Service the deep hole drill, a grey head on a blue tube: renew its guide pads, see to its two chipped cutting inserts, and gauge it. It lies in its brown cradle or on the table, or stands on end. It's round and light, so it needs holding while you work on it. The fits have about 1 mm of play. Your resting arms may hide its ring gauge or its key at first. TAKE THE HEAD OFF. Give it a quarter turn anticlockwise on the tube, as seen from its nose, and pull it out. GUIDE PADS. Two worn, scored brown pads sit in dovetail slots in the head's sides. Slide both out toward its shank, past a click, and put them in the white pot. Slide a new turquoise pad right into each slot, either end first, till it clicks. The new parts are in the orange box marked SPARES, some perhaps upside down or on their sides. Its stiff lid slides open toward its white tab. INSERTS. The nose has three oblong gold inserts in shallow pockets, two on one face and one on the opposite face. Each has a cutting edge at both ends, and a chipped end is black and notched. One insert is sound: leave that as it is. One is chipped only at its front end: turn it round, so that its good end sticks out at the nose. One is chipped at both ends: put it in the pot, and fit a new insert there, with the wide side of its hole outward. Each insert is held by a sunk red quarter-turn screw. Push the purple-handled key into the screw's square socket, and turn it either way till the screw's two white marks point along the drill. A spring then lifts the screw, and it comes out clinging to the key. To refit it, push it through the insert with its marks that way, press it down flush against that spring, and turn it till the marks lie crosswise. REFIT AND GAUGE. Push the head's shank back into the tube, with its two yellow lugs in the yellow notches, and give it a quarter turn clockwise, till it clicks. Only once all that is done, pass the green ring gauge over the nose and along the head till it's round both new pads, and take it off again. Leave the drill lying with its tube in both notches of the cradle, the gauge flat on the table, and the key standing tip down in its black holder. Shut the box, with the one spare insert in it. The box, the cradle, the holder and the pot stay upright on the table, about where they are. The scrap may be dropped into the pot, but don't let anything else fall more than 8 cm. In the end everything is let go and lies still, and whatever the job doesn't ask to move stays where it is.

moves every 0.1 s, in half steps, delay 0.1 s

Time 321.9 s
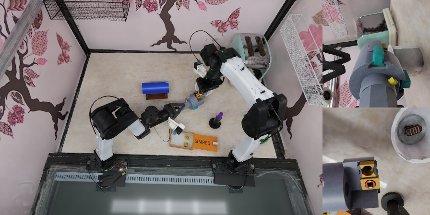C562 R551679368491599508591505541034 L527692354588507547487599510034

R474512522506484506500
R477512519504488504500
R479516513502490504500
R481520511500494504500
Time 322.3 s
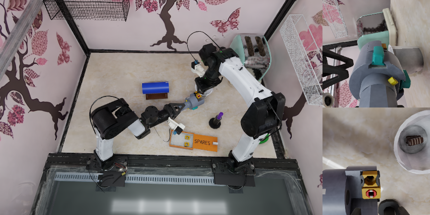C562 R550680370490599510588504547034 L527692354588507547487599510034

R483516509500496504500
R486514507
R486512505
R486510503
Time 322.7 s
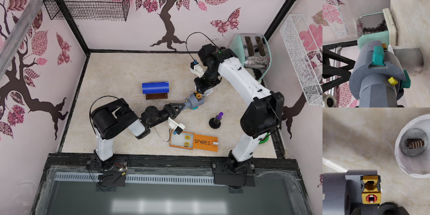C562 R549681371490599511588504547034 L527692354588507547487599510034

R486510503
R488508503
R492506501
R496500502
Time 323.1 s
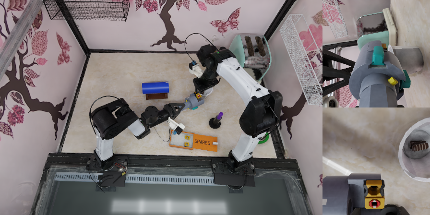C562 R548683371489599510587505548034 L527692354588507547487599510034

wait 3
R502500500
R502504500502498498500
R500510502502498496500
R500516500500496496500
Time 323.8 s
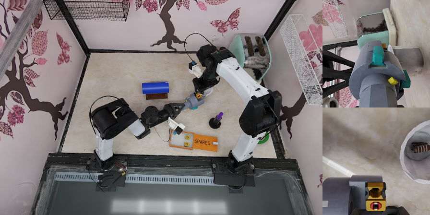C562 R547683371488599510587506549034 L527692354588507547487599510034

R500518502500496494500
R502522502500498494500
R504522502
R504520502
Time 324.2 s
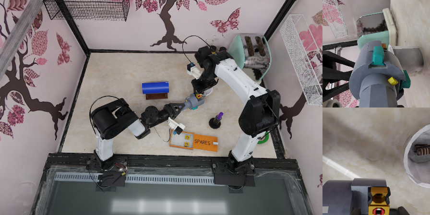C562 R546685371488599509586505551034 L527692354588507547487599510034

R506518506
R506514506
R506514504
R506510502
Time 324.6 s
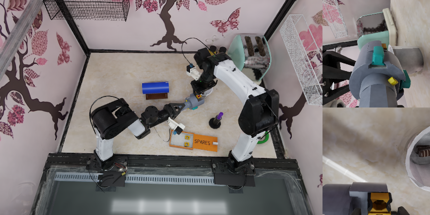C562 R546687371489599509586505551034 L527692354588507547487599510034

R504506500500500498500
R504506500
R504506500
R504506500
R504506500
R506506498
R504504498
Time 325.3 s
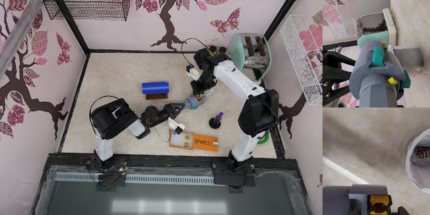C562 R546688371488599510586505551034 L527692354588507547487599510034

R504504500
R504500502
hold
hold
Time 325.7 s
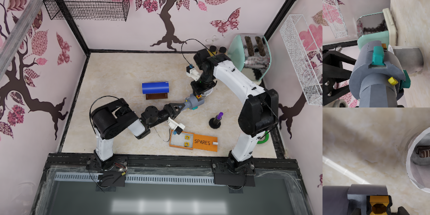C562 R546688371489599509586505551034 L527692354588507547487599510034

hold
R502500500
hold
R500504500
R500506500
R500510500
R500512500
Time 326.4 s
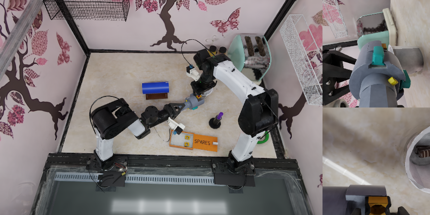C562 R546689371489599509586504551034 L527692354588507547487599510034

R500512500
R500510502
R500508502
R498506502
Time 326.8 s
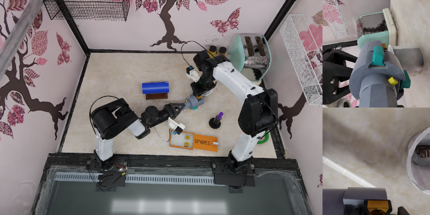C562 R546690371490599509586504551034 L527692354588507547487599510034

R498504500
hold
hold
hold
R500502500500500500466
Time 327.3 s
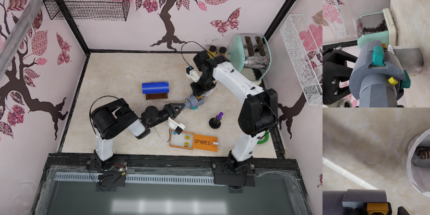C562 R546691371489599509586504551034 L527692354588507547487599510034

R500502500500500500466
R500502500500500500478
R500500500500500500478
R500500500500500500478
R500494502
R498488504502500500490
R500482502
R500476502
R502462500
R502448500
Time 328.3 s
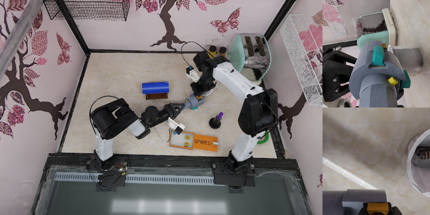C562 R546691371490599509586504551023 L527692354588507547487599510034

R512436505
R522432505502504500490
R531450520500502500490
R540474535
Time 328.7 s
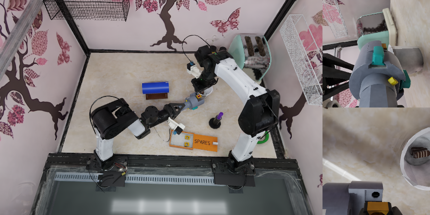C562 R547683373489599512586504551023 L527692354588507547487599510034

R545510545
R543536551494496500490
R537540553498494502490
R527536552502494504490
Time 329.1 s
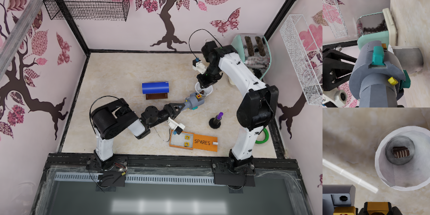C562 R555687379492599508587504549023 L527692354588507547487599510034

R515526547506494504490
R507520541508496507490
R506516534508496507490
R506512530508498507490
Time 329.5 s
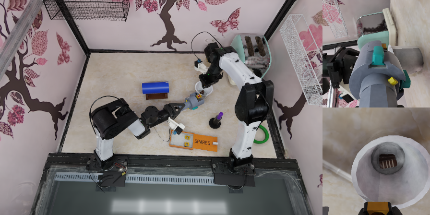C562 R559693385492599507586503550023 L527692354588507547487599510034

R505512522504498504490
R503514516
R501516512
R503514512
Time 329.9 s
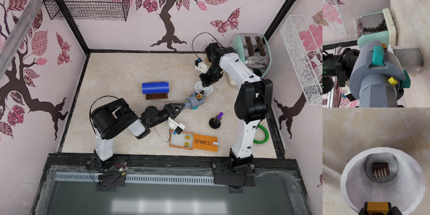C562 R560696388491599509586503551023 L527692354588507547487599510034

R505512512
R505512512
R503510508
R500506504
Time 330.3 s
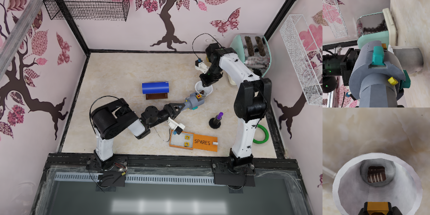C562 R561698389491599510586503551023 L527692354588507547487599510034

hold
hold
hold
R498500500500500504514
R500500500500500504513
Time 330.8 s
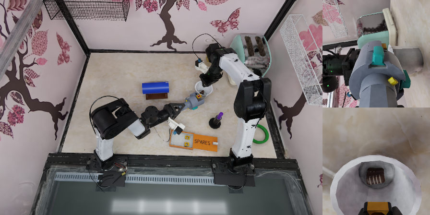C562 R560698390491599510586503551023 L527692354588507547487599510034

R500500500500500504511
hold
hold
hold
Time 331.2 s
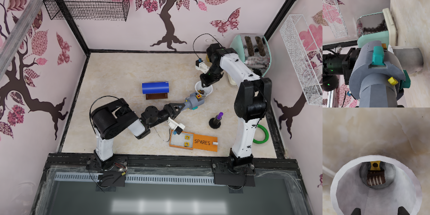C562 R561698390489599509586504551035 L527692354588507547487599510034

hold
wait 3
R495496486500502498500 L486498499500496500490
R490492471498506498500 L474494498
R481484447498512498500 L448490499500490500490
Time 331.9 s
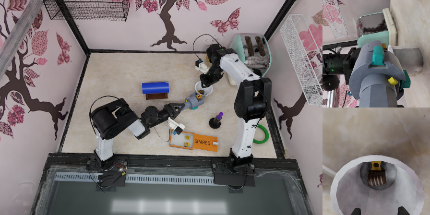C562 R561700389489599508586505551035 L526692353588507547487599509034

R472466432502518498500 L432478500502488500490
R470452432506520498500 L427464507504486496490
R470450434508522497500 L430458521506482494490
R474460432506524496500 L432462530504482496490
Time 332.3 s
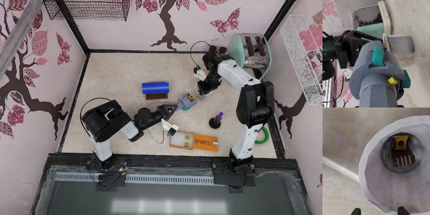C562 R556699377490599504588507547035 L517691353585509552485599508034

R475472424502526494500 L430468533502480498490
R483476449502522494500 L448480525502486500490
R483476451504524494500 L462488534500488502490
R482478441504526494500 L469496548496488506490
